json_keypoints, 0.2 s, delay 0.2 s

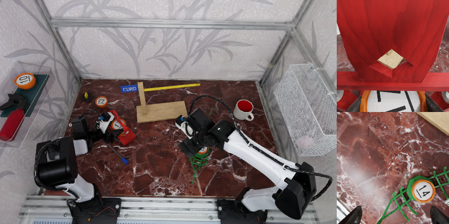R 225 -81 181, 29 29 -91, 71 -71 0, 87. L 352 258 93, 65 -68 -35, -73 -69 0, 68. Camera -146 6 945, 57 0 -82, 2 -100 1
{"right": {"points": [189.2, -115.8, 290.0, 186.7, -42.6, 180.9, 262.5, -118.6, 180.9]}, "left": {"points": [274.8, 339.7, 135.3, 320.4, 227.9, 93.3, 384.1, 288.3, 93.4]}}

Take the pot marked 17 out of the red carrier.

{"right": {"points": [189.2, -115.8, 290.1, 186.6, -42.4, 180.9, 262.5, -118.6, 181.0]}, "left": {"points": [233.7, 384.2, 146.3, 282.3, 275.4, 105.0, 338.8, 328.3, 104.7]}}
